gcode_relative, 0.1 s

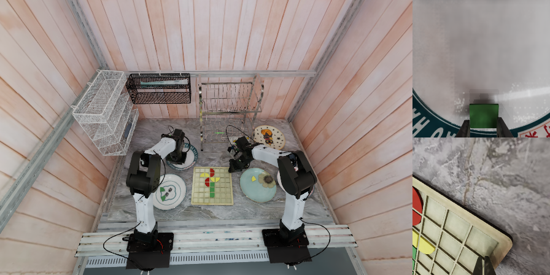R 335 -92 19, -2 46 -89, 31 -84 -44, 2. L 391 206 26, 9 -1 -100, -19 -98 0, 24. Camera -107 68 892, 62 -3 -78, -3 -100 1

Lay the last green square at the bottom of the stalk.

T1 G91 G1 X0.0 Y-0.6 Z0.0 A0.0 B0.0 C0.0 S1.1
T2 G91 G1 X-15.7 Y-11.9 Z9.0 A-0.3 B1.5 C0.5 S13.4
